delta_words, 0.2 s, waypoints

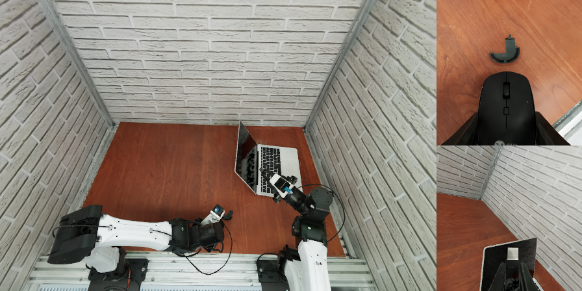R 175 607 370, -68 -2 73, 64 -49 59, 13. L -10 816 245, 36 83 44, 79 -2 -61, 58. Camera 882, 1 78 63, 100 -2 0

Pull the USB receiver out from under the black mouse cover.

R down 7 near 2 tipnear 4 ccw 1 tipleft 3 close 7 L left 3 down 5 away 8 tipaway 1 ccw 1 tipleft 1 close 7
